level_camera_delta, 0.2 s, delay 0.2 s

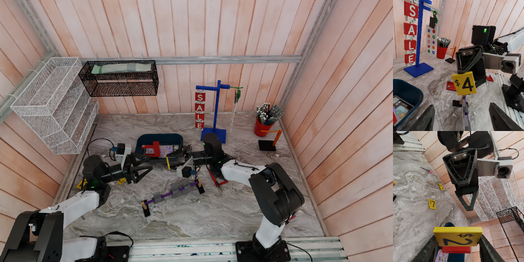R -104 682 406, -99 13 -4, -13 -85 51, 49. L -190 666 390, 94 2 35, 34 -32 -89, 66. Camera 893, 0 77 64, 100 0 0

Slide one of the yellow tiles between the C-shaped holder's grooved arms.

R485488503519492506494 L500500500500500500501
